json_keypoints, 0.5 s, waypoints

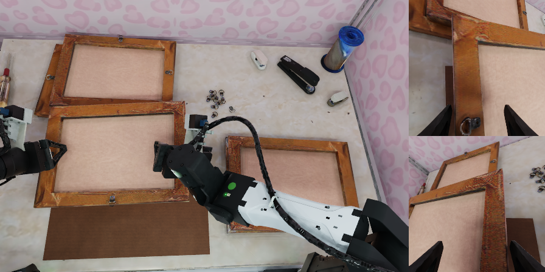R 305 6 152, 76 34 -56, 12 -91 -40, 85. L 310 294 121, 54 -42 -73, -8 -89 46, 65. Camera -8 11 863, 43 -10 -90, -4 -100 9
{"right": {"points": [214.7, -35.6, 218.8, 299.3, 53.1, 173.0, 311.6, -41.9, 131.0]}, "left": {"points": [244.4, 344.7, 207.9, 306.2, 256.1, 140.5, 312.8, 331.8, 101.3]}}

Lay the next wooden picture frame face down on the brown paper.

{"right": {"points": [135.8, -16.5, 209.6, 213.9, 81.0, 170.9, 232.8, -9.0, 122.2]}, "left": {"points": [169.6, 298.4, 170.3, 218.9, 195.4, 114.3, 234.8, 263.4, 66.8]}}
